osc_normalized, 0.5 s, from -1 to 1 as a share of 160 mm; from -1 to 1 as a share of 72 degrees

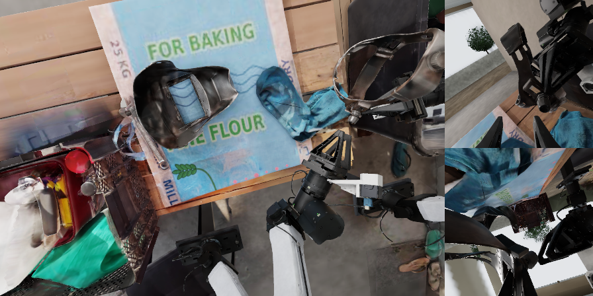R 346 -141 167, -8 93 -36, -94 5 34, 10. L 303 -58 193, 82 -57 8, -47 -73 -50, 35. Camera 432 235 623, -19 -6 -98, -23 -97 10

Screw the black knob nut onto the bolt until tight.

[-0.110, 0.175, -0.083, -0.084, -0.369, 0.152, 1.00, -0.124, 0.293, -0.038, 0.240, -0.194, -0.195, 0.23]
